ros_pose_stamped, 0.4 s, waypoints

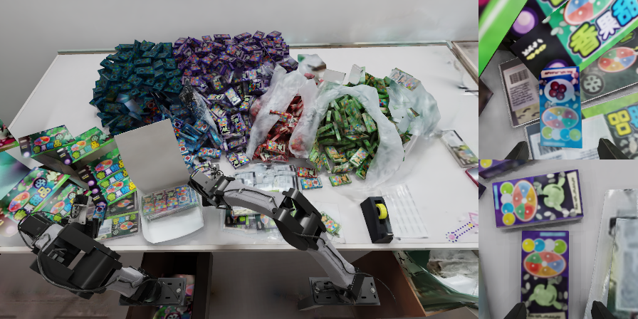R 327 116 34, 44 13 -89, 11 -99 -9, 54. L 219 552 68, 64 6 -76, -7 -99 -13, 56. Camera -96 4 917, 56 2 -83, 0 -100 -3
right_pose: {position: {x: 0.3266, y: 0.1164, z: 0.0343}, orientation: {x: -0.971, y: -0.044, z: -0.228, w: 0.056}}
right_gripper: {position: 0.0542}
left_pose: {position: {x: 0.2192, y: 0.5517, z: 0.0684}, orientation: {x: -0.938, y: 0.055, z: -0.339, w: 0.050}}
left_gripper: {position: 0.0561}

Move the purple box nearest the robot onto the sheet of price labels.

right_pose: {position: {x: 0.3364, y: 0.1235, z: 0.0478}, orientation: {x: -0.965, y: -0.036, z: -0.249, w: 0.070}}
right_gripper: {position: 0.0532}
left_pose: {position: {x: 0.2185, y: 0.5520, z: 0.0679}, orientation: {x: -0.938, y: 0.056, z: -0.338, w: 0.047}}
left_gripper: {position: 0.0565}
